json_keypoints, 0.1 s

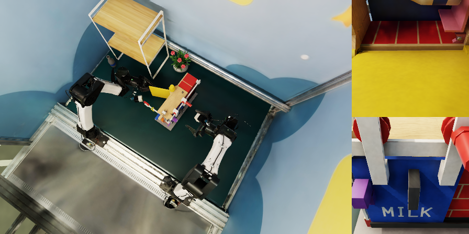R 375 -171 174, 6 94 -34, 100 -6 1, 91. L 428 122 112, 26 -97 0, 0 0 -100, 17. Camera 183 -180 1007, 18 11 -98, 53 -84 1
{"right": {"points": [367.6, -283.6, 215.0, 319.1, -167.6, 174.1, 430.0, -174.1, 174.8]}, "left": {"points": [397.2, 238.3, 111.5, 428.1, 122.3, 93.1, 428.0, 122.3, 130.1]}}

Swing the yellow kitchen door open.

{"right": {"points": [367.5, -283.5, 214.9, 318.8, -167.5, 174.0, 430.4, -174.3, 174.5]}, "left": {"points": [395.4, 235.9, 110.0, 424.2, 119.4, 84.2, 424.3, 119.5, 136.1]}}
